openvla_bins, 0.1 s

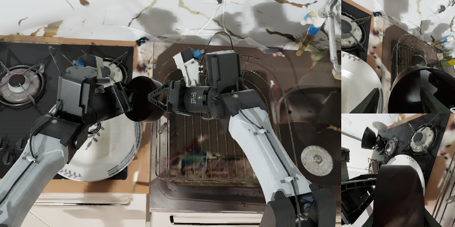R -27 -35 810, -82 -4 57, 56 10 82, 51. L -113 -44 825, 43 -31 84, 82 -26 -52, 59. Camera 915, 7 -47 -88

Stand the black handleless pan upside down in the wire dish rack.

128 128 128 128 128 128 98 128 128 128 128 128 128 167
